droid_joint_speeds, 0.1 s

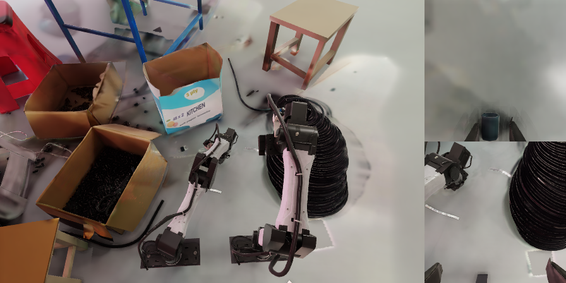R joints -14 77 98 -84 -5 -11, 274 -219 494, 47 -1 -88, -2 -100 0, 92. L joints -26 178 150 -57 -13 -77, 511 -38 15, 19 17 -97, 77 -63 4, 25. Camera -149 1 1165, 56 -1 -83, -5 -100 -2

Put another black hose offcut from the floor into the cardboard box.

[0.00, 0.00, 0.00, 0.00, 0.00, 0.00, 0.00, -0.01, 0.03, 0.05, -0.03, -0.02, -0.01, 0.82]
